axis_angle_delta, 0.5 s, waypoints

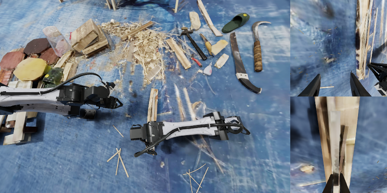R -72 -14 63, 6 1 -100, 1 100 2, 9. L 58 199 127, 8 -55 -83, -14 -83 53, 45. Camera -82 -2 722, 32 7 -94, 8 -100 -4

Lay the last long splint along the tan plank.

right position: 0.3 0.0 -1.3; rotation: -0.95 -0.08 -0.31 1.6; gripper: 0.0
left position: 0.0 0.0 0.0; rotation: 0.35 0.56 -0.75 0.1
